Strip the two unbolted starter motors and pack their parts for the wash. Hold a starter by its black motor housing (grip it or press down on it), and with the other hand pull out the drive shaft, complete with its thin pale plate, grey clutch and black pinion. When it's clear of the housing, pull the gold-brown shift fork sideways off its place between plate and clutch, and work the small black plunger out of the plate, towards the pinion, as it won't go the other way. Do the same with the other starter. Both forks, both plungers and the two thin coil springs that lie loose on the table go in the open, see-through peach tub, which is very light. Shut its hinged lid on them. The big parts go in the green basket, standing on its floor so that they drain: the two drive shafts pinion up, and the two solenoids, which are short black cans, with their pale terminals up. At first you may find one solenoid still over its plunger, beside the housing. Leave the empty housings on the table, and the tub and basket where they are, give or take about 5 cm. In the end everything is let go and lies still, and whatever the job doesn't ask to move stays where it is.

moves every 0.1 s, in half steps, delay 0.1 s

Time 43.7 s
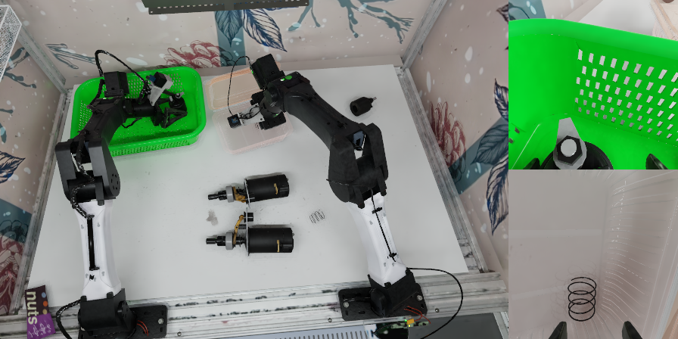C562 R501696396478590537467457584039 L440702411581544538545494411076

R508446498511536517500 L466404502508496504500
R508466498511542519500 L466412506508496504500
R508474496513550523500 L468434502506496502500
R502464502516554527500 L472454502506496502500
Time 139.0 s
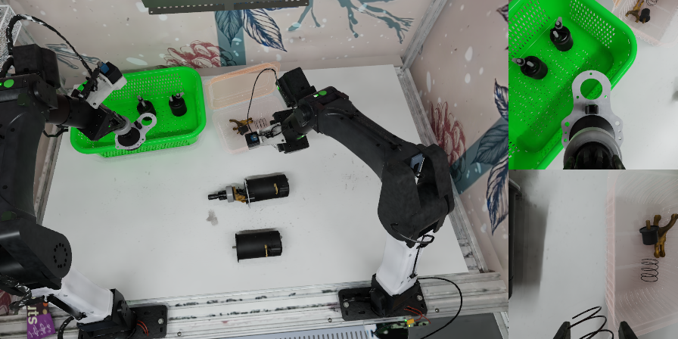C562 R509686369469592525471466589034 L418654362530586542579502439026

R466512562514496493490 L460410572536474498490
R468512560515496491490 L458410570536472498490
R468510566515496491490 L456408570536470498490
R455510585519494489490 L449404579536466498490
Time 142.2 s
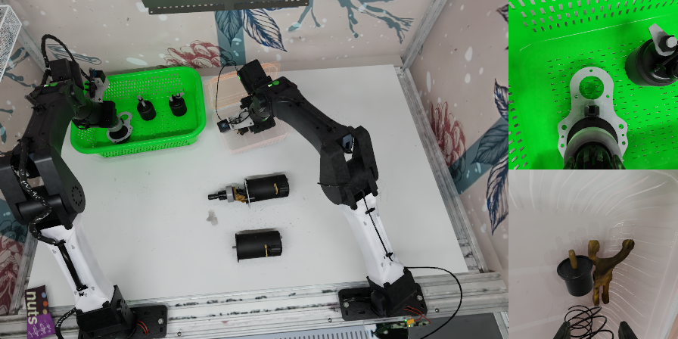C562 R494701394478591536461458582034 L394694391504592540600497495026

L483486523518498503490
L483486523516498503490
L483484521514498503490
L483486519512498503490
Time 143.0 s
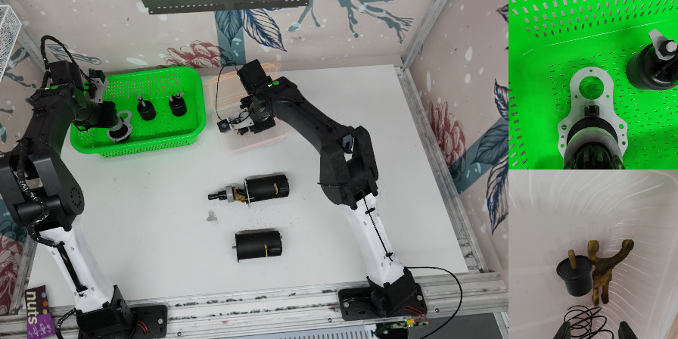C562 R494701394478591536461458582034 L394694392504590542600498495026

L487486515510498503490
L489486511508498502490
L491484510506498502490
L494486508506500502490
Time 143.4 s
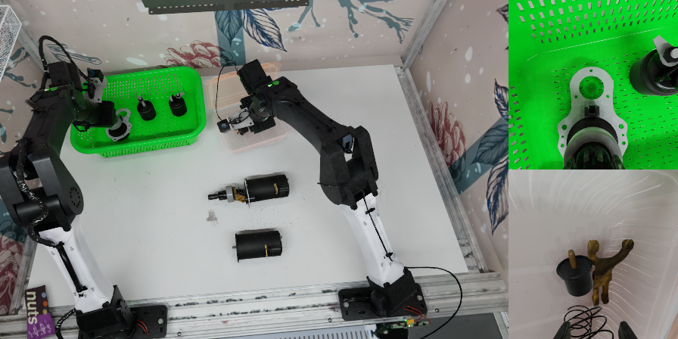C562 R494701394478591536461458582034 L393694393504589545600498496026

L494486508
L494486508
L496488506
L498488504
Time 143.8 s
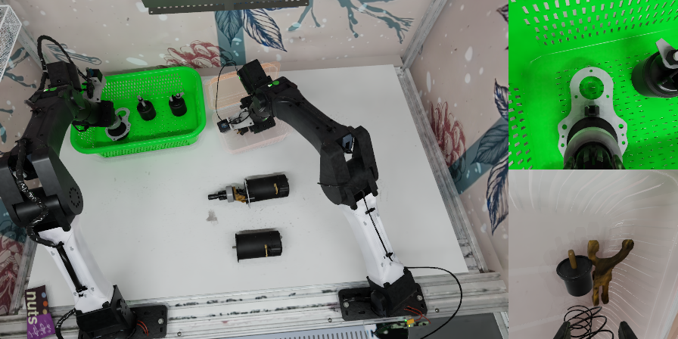C562 R494701394478591536461458582034 L392694393503589545600498496026

L500490504
L500490504
L500490504
L500490504
R500496500502500502515 L500488504502500502525
R502496498502500502515 L500486506504500502525
R504482492502500502514 L500484502502500502522
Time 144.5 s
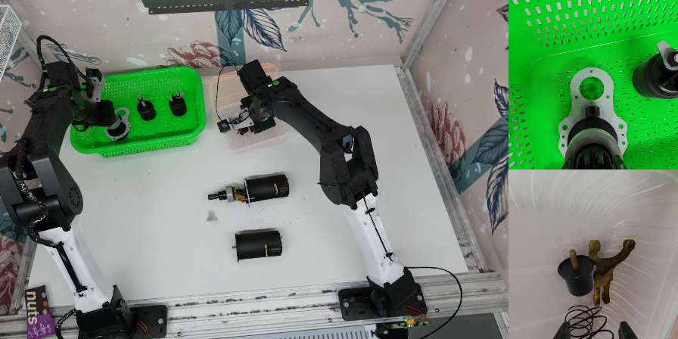C562 R494701394478591536461458582047 L391692395502587548600500496049

R507466486 L507494486
R507434482502504504500 L510488473490500497500
R507404478502510506500 L512478465488500497500
R506398474500522508500 L514456459488502497500
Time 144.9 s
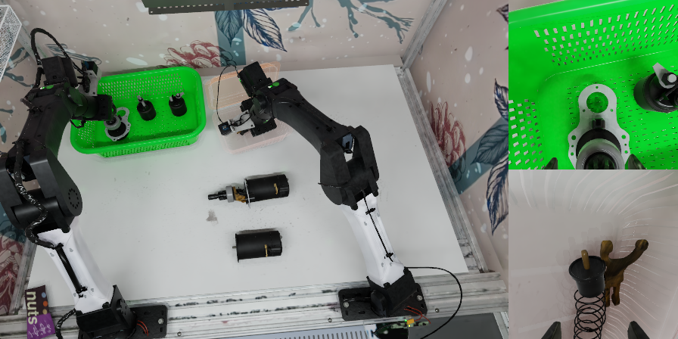C562 R495701392480592533461461584048 L391687396500585552600501497050

R504404472497534512500 L517438455486502495500
R499428476497528510500 L517456457484502495500
R502448466493534510500 L527462455482508493500
R504458464493540512500 L537472450477512491500
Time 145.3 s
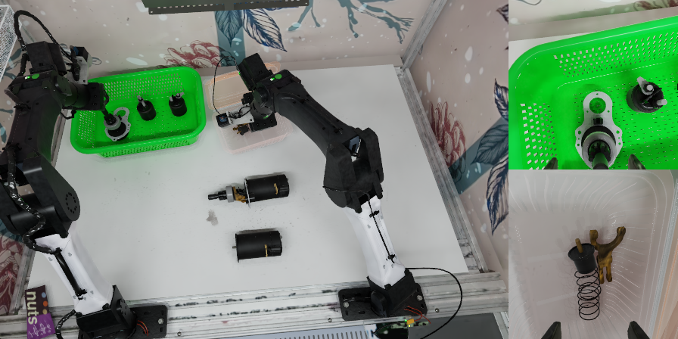C562 R496693389481592534473462589048 L391673396499583556600503497050

R504460468495536512500 L539488452477514489500
R506460462493542512500 L561500444477524485500
R504462460491546514500 L582522431477536481500
R507466456489550513500 L597540418477542479500
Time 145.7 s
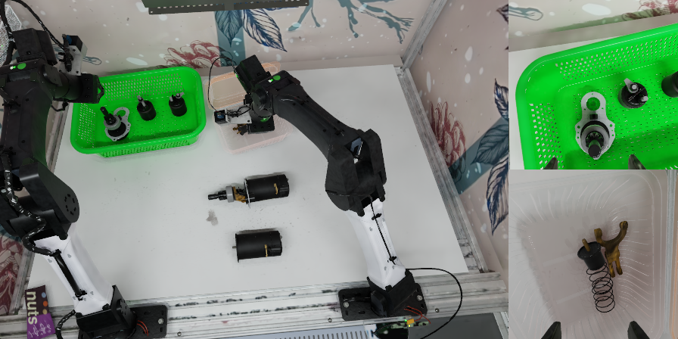C562 R496691385484593533492466594048 L394665393504583556599502490050

R507468456489548513500 L606550410479546477500
R506466462493544512500 L601552418481544479500
R508468464493544512500 L599552426485546479500
R508468462493544512500 L598552428489546479500
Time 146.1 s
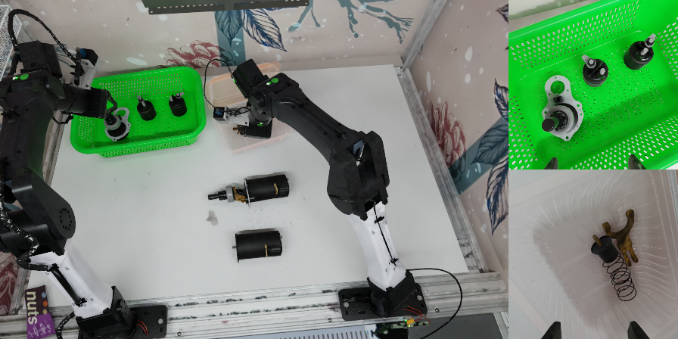C562 R497691380487594530513471595048 L405668382520584551596495472050

R506468464493540512500 L592550429489544479500
R506468462493540512500 L596546428489544477500
R506468462491542512500 L596542428491546477500
R506468462493540512500 L593544425489544477500
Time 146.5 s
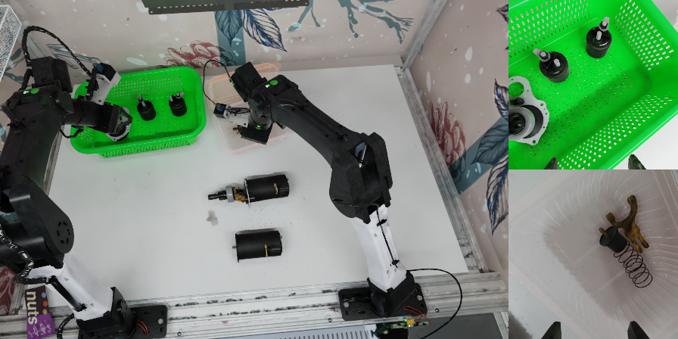C562 R497690376488595528532477592048 L415672375533582547588490454050

R506470462491542512500 L595544421489546477500
R508470460491542512500 L597542420489546477500
R506470464493540512500 L593542421487544477500
R506470460493540512500 L595540417487544477500
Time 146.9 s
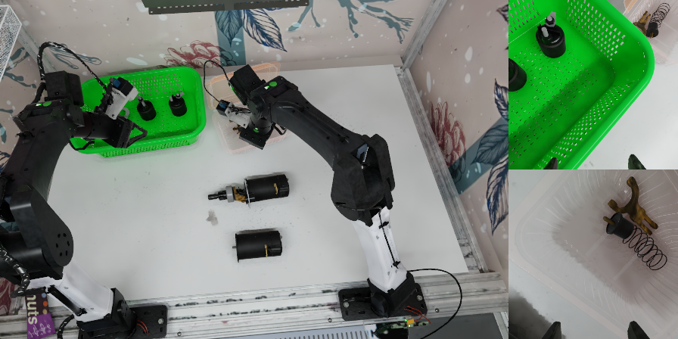C562 R498689372490596525549483585048 L426675367546579540577486438050

R506470460491542512500 L595540415487546477500
R504470462493538512500 L587540415485542477500
R504470462491540512500 L589538413485544477500
R506472458491542512500 L590538409485544477500
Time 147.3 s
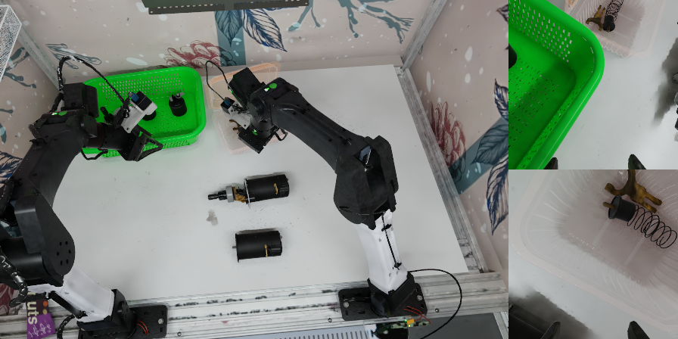C562 R499688368491597523564488576048 L436678360557575532564484425050

R504472460491540512500 L585536411483542477500
R504472458491540512500 L588536407483542477500
R504470458491542514500 L588534405483544475500
R504472460491538512500 L582534407481540477500
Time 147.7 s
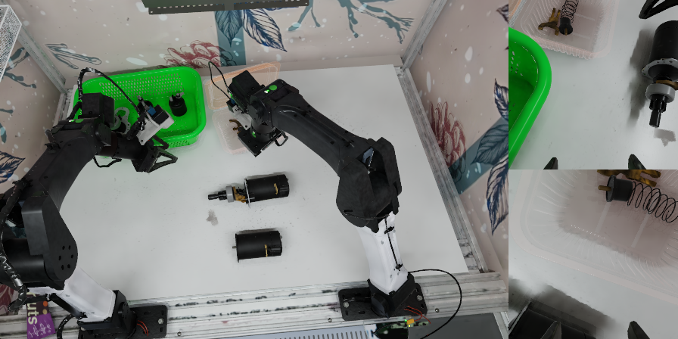C562 R499687364492598520578494562048 L447682352566572521547482414050

R504472458491540514500 L581542411481540477500
R503472456489544513500 L579552413481542477500
R504476460491538512500 L567552420479534481500
R502474458491542514500 L557568425477530483500
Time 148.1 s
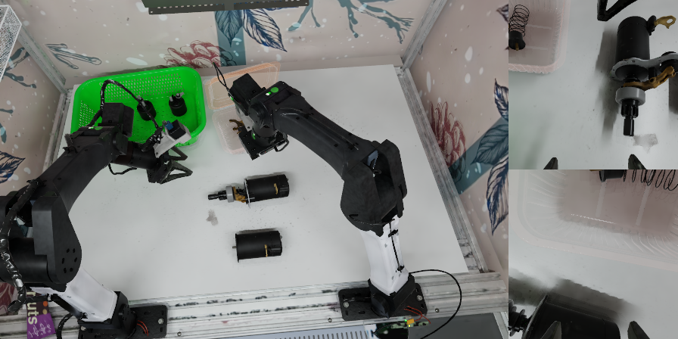C562 R500686359491598517588500547048 L457685345573567510529483406050

R505474454489546513500 L546586431475526484500
R505472450487552515500 L536582432473520486500
R503470450487556515500 L526568433473514488500
R505472446485558515500 L520542441475508488500
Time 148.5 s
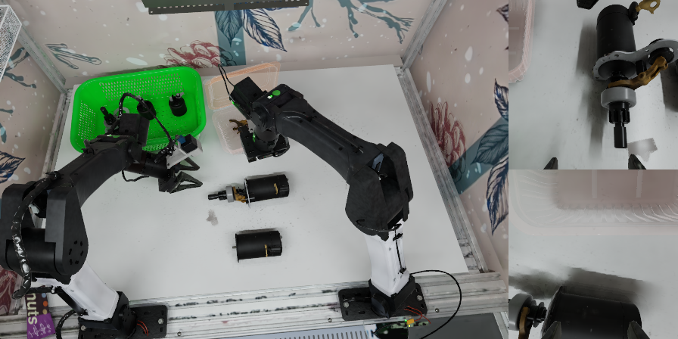C562 R500685354489599513596507526048 L461693342575566504520483404050

R505474446485558515500 L517530447475506488500
R507476446485558515500 L517524449473506490500
R505476448485556515500 L515522449471506490500
R504478460491542512500 L515524447468506492500
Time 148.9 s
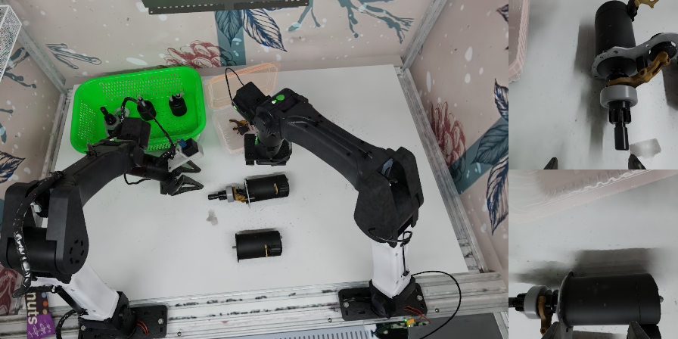C562 R501684347487599508599513498048 L461694342576565505520485403050

R502478466491538512500 L515524447468506492500
R502480470493534510500 L511524451470506492500
R502482470493532510500 L506520458476504495500
R502482472495528510500 L502510472484502497500
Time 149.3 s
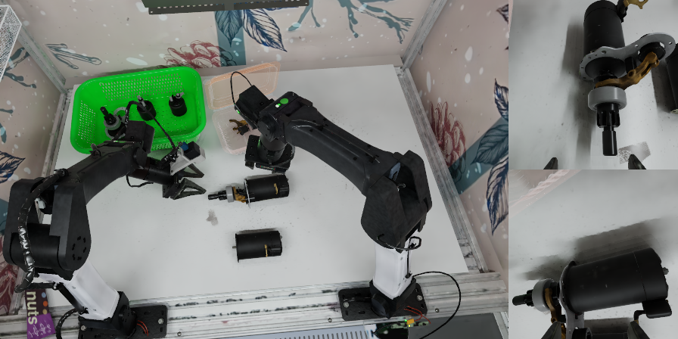C562 R501683344485599505597516481048 L463696337578562498517475405050

R502480474497526510500 L501502486492500500500
R501480476497526510500 L500500494
R501480478497526510500
R501482482500518508500
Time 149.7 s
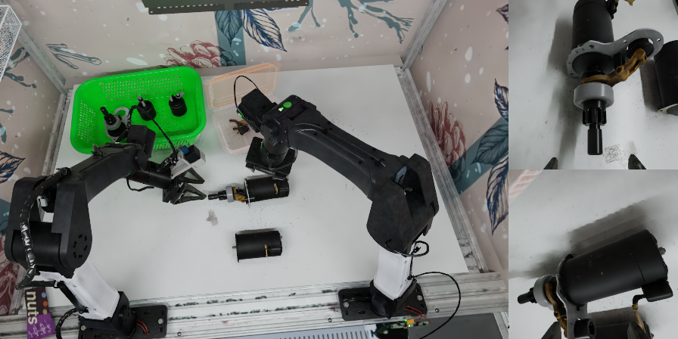C562 R502683341484599504593517468048 L463696335579562495516472405050

R499484486502512506500
R499484490502506506500
R498486492504504506500
R500486492504502504500
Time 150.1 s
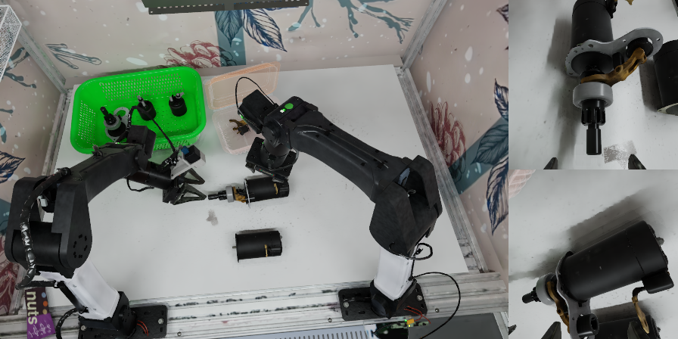C562 R502682340483598504592518464048 L463696335579562495516472405050

R500486492
R500486494
R500490496
hold
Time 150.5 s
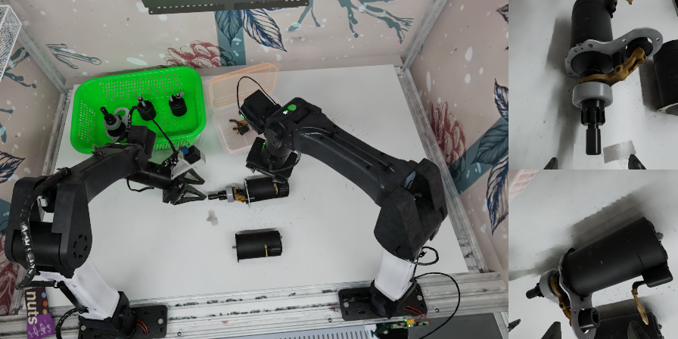C562 R502680339481598506591520464048 L463696335579562495516471406050

hold
hold
hold
hold
R498504502500500500460 L514510507500500498500
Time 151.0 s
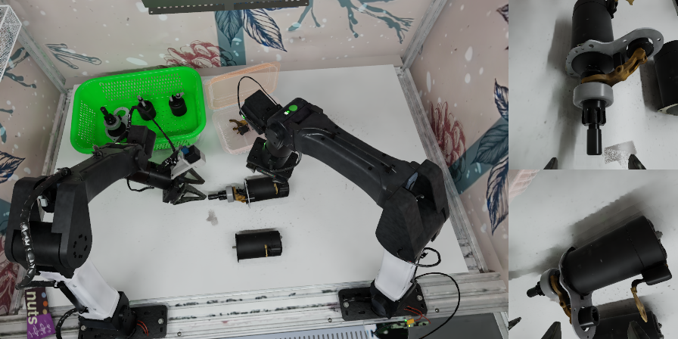C562 R502680339481598506591520464048 L463696335579562495516472405050

R498504504500500500460 L527520512
R494514506500500498472 L542534506500500496500
R488526507500498498494 L546546501498500494500
R482548507500498494500 L542546496
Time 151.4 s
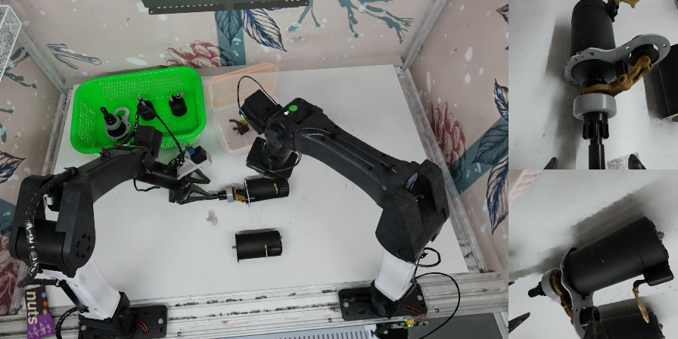C562 R501680339480598507591521464000 L468700335579561494515472405050

R477570509498498492500 L536536502500496494500
R480584507497500490500 L528522508502496494500
R484582507499500490500 L521516509502496496500
R489560509500500494500 L514512509
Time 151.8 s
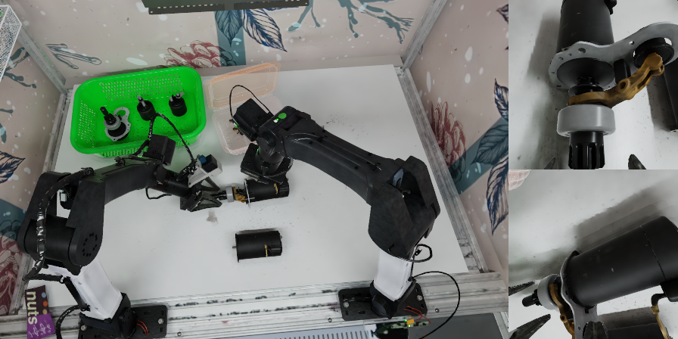C562 R498689339482598505592518465000 L473704334580560495515472405050

R491546510 L510512505
R495542512 L508514502
R498542508 L506512502
R500542506498502494500 L504512502
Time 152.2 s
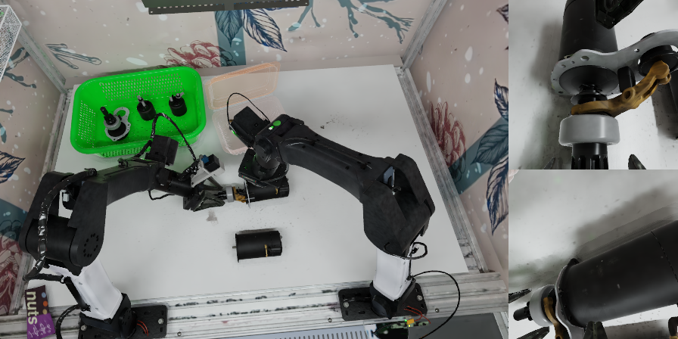C562 R497693339481598506592519466000 L474704334580560496516472405050

R502542506498502494500 L502512502
R502542504498502494500 L502514500
R504538502498500494500 L502514500
R504538502498500494500 L502514500
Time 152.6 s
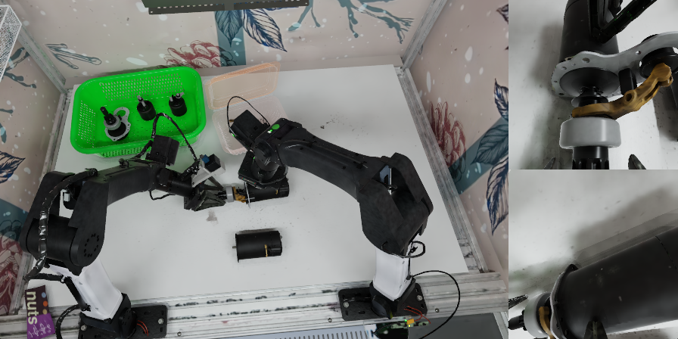C562 R497695339481598506592520466000 L475705334580560496516472405050

R506542500498500494500 L502514500
R506544498498500494500 L502512500
R508542498496500492500 L502512500
R508542498496500492500 L500510500
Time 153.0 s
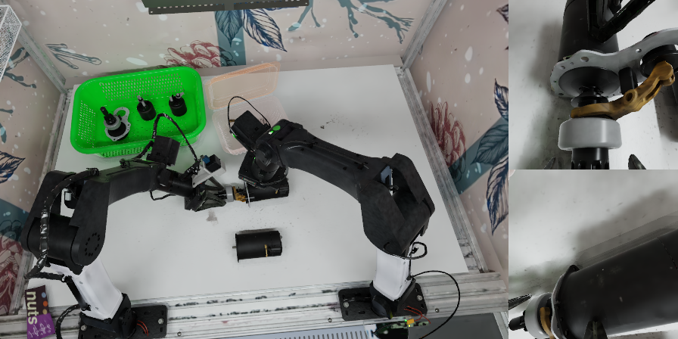C562 R496695340480598508592521466000 L475706334580560495516472405050

R508542498494500492500 L500506500
R508542498494500492500
R508542498494500492500
R508542498494500492500
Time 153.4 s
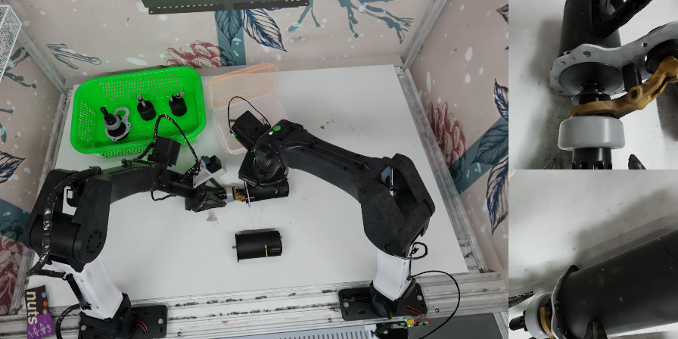C562 R496695340480598508592521466000 L475706334580560495516471406050

R508542498494500492500
R508542498494500492500
R506546498494500492500 L500500500500500500460
R506550500494500492500 L500500500500500500460
R506554500494500492500 L500500500500500500469
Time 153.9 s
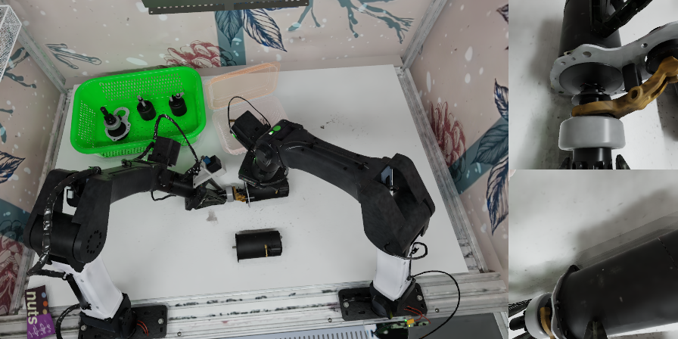C562 R496695340480598508592521466000 L475706334580560495516471406026

R506560500494500492500 L500500498500500500475
R506564498494500492500 L500500500500500500475
R508568496494500492500 L500498500500500500475
R508566496495500490500
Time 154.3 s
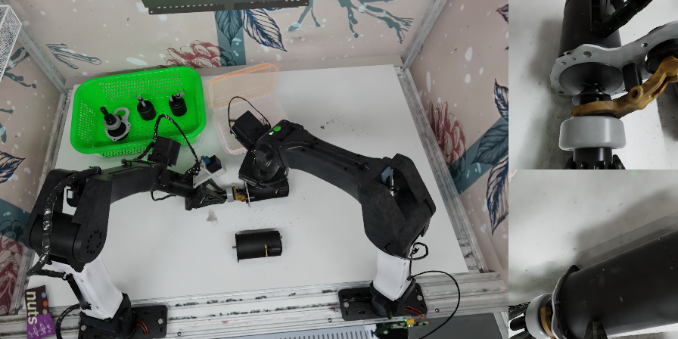C562 R496695340480598509591522466000 L475706334580560495516471406026

R508566496493500490500
R508566496493500488500
R508566496493500490500
R508566496493500488500
R508566496493500488500
R508566496493500488500
R508566496493500490500
R508566498493500490500
R508568496493500488500
R508566496493500488500
R508566496493500488500
R510566499493500488500 L494500496
R514566499493500488500 L488498493
R514566499493500488500 L481498491
R516566499493500488500 L473496488
R518566499493500488500 L463494486
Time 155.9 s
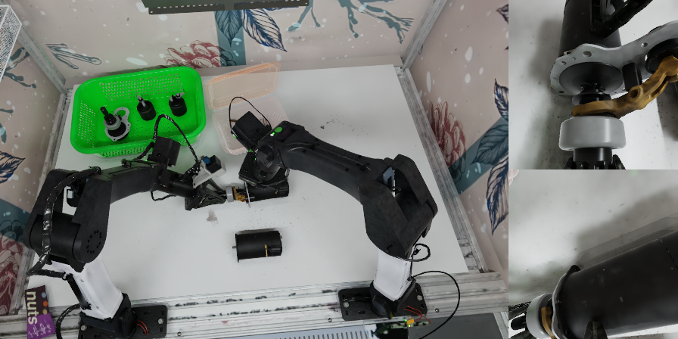C562 R496695340479597509591523466000 L474706334580560495516471406026

R518568499493500488500 L457492483
R518568499493500488500 L455488483
R522568497491500485500 L453488483
R528568494489500483500 L461486484
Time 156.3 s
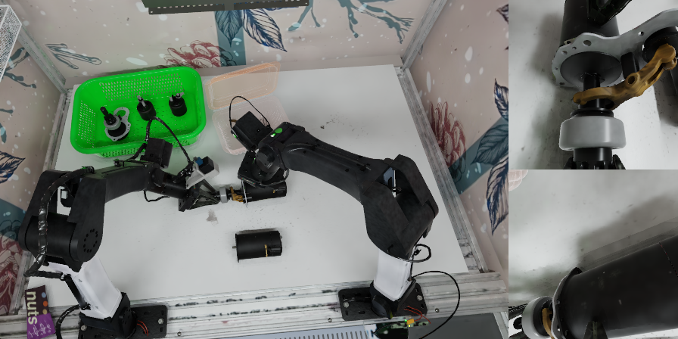C562 R494695341475596511590527467000 L469706333580560496516471405026

R533566490489500479500 L465486484
R535566488487500477500 L469484486
R537566486487500477500 L469484486
R541566488487502477500 L469482486
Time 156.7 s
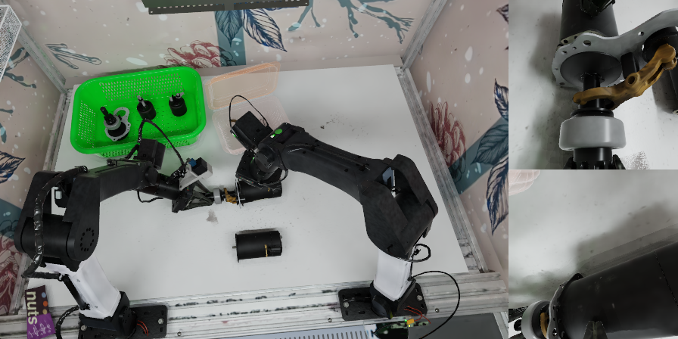C562 R493695341473596511590529467000 L466706333580560495516472405026

R539564484487500475500 L469482490
R541564484487500475500 L468480492
R543564483488502473500 L472480494
R545564483488502473500 L476480495
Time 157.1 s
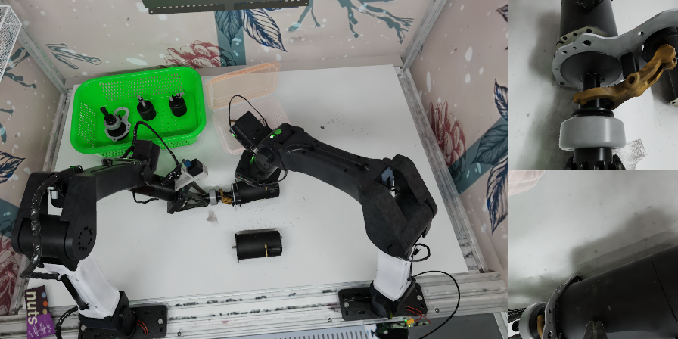C562 R492695341472595512590530468000 L463706332580560495515472405026

R545564483488502473500 L482480497
R547564483486502473500 L484480497
R547564483486502473500 L486480497
R547564483486502473500 L486480497
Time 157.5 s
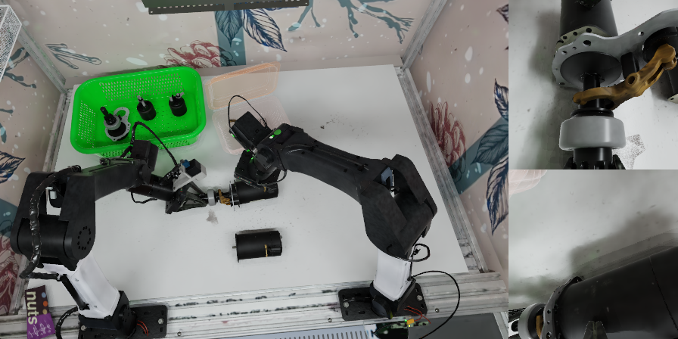C562 R492695341472595512590531468000 L463706332580560495515472405026

R547564483486502473500 L486480497
R547564483486502473500 L486480497
R547564483486502473500 L486480497
R551568481486502473500 L484480497
R553574481486502473500 L482480495
R557580477486502473500 L476478493
R562584474486502471500 L471478490
R564584466484502471500 L463476490
R567584458480500469500 L461474490
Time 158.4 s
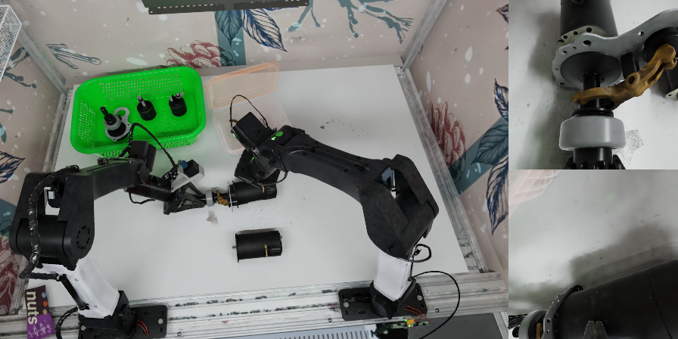C562 R492696343470594516589534469000 L461706331580560494515471405026

R569582454476500467500 L464474492
R565576448474500468500 L468474498
R563572446472500468500 L472474502
R555562445472498472500 L474472506506500498490
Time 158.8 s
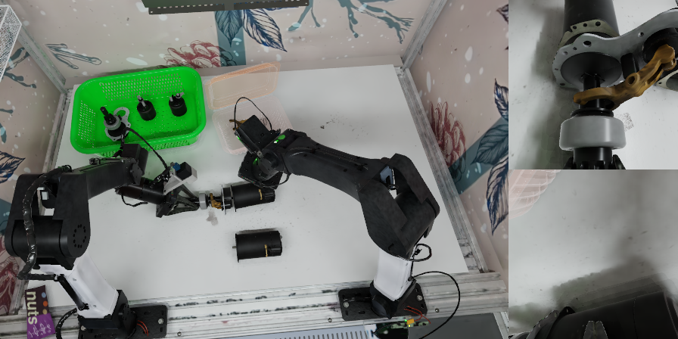C562 R495701345474595518589531467000 L456706329580560493516469406026

R545552447473496476500 L482472507506502498490
R541548446473496478500 L481472509508502496490
R541546446473496480500 L483472511508502496490
R541546446473496480500 L485472511506500494490
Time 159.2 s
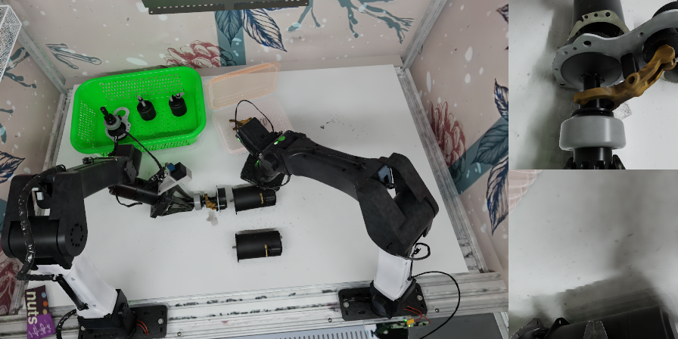C562 R496702344476595518590529466000 L453706329579561493515470406026

R541546446473496480500 L493472512506500494490
R539544446473496480500 L497472512506500492490
R537544446475496480500 L501474512504500492490
R537544446475496480500 L501474512504500492490
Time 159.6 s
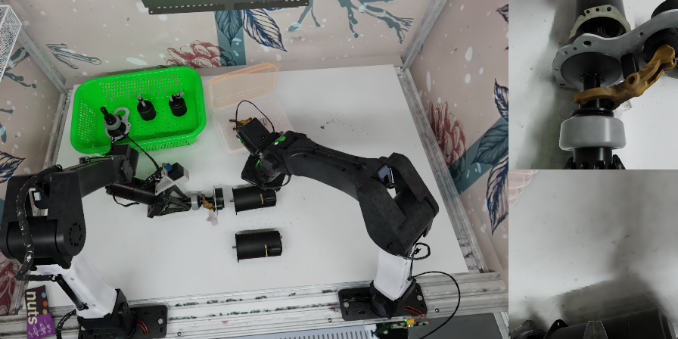C562 R497702344476595518590529466000 L452706329578562493515470406026

R537542448475496482500 L501474512504500492490
R535540448475496482500 L503474510504500492490
R533538450475496482500 L506476508505500490490
R529534452477496485500 L510478507503500490490
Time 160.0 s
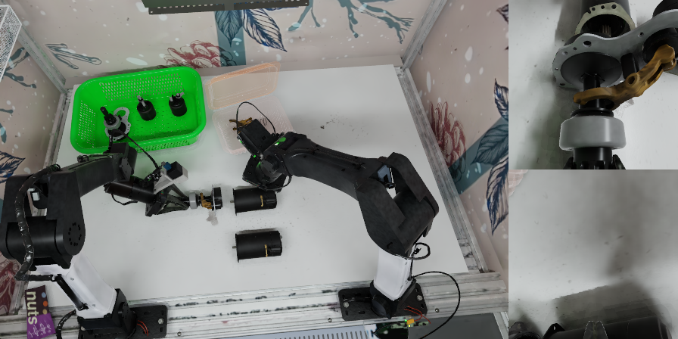C562 R498703344478596517590527466000 L451705329577563494516471406026

R527532454477496485500 L510480505503500490490
R522524459481496489500 L510482505503498490490
R514514469484498493500 L510484503503498490490
R505502482492498498500 L510484503503498490490
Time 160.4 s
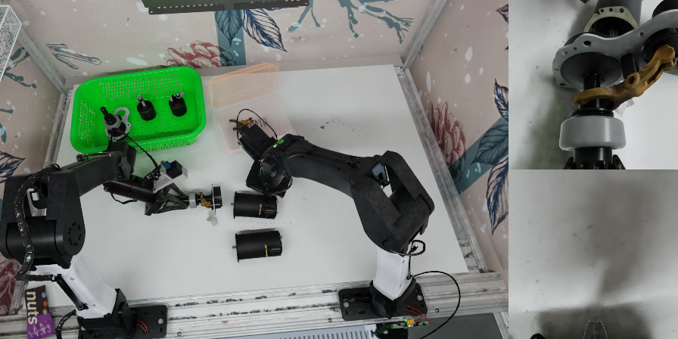C562 R503709338486599507592516465000 L451704330577563493515471405026

R490490501 L510484503503498490490
R481482517510500509500 L508488502502498492490
R479480521512500509500 L504492500
R479482521512500509500 L502494500
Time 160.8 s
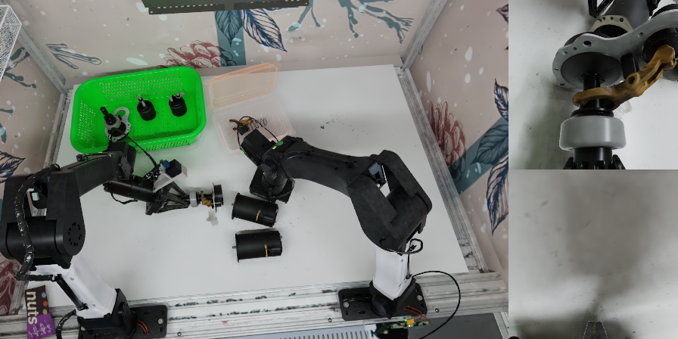C562 R504710335488599502593512464000 L451703330580560494515471405026

R479482521512500509500 L502496500
R479482521510500509500
R483482519510500509500
R487484517508502508500
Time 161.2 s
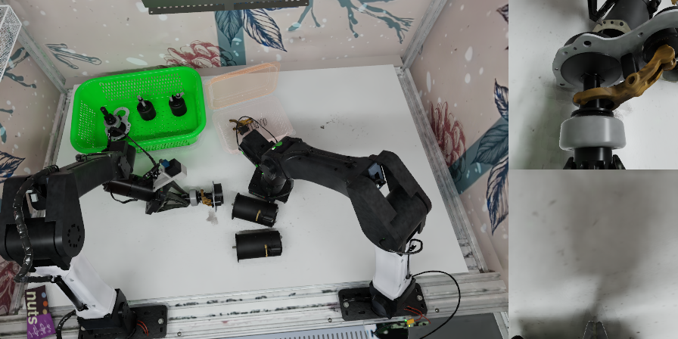C562 R503709336487599503593513465000 L452703330580560495515472405026

R493486516506502506500
R497486514506502504500
R499488512
R501490512
